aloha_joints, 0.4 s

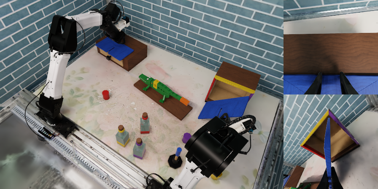R joints -14 100 17 75 -23 42, 387 -335 125, 98 16 -13, 2 -71 -71, 5. L joints 7 130 112 -42 6 11, 558 346 107, 50 -5 -87, -11 -99 -1, 34. Camera -164 -296 817, 51 35 -78, 57 -82 0
[0.116, 2.264, 1.947, -0.737, 0.107, 0.193, 0.36, -0.247, 1.745, 0.300, 1.305, -0.402, 0.737, 0.05]

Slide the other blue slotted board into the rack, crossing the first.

[0.115, 2.198, 1.910, -0.686, 0.118, 0.196, 0.37, -0.247, 1.745, 0.300, 1.305, -0.402, 0.737, 0.00]
